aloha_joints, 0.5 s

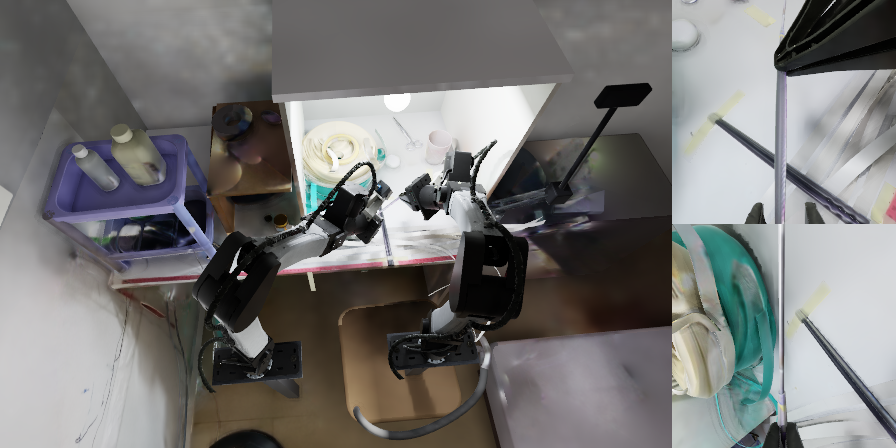R joints -11 87 54 -26 -35 51, 366 -185 116, 52 49 -70, -57 -40 -71, 5. L joints -42 95 53 1 9 7, 317 -107 102, 45 -61 -65, -80 -60 1, 22. Camera -159 17 938, 49 -2 -87, -7 -100 -2
[-0.737, 1.665, 0.928, 0.022, 0.152, 0.121, 0.24, -0.200, 1.526, 0.943, -0.451, -0.619, 0.896, 0.05]

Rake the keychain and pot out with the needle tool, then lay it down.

[-0.732, 1.664, 0.954, 0.019, 0.164, 0.130, 0.24, -0.200, 1.526, 0.943, -0.451, -0.619, 0.896, 0.00]
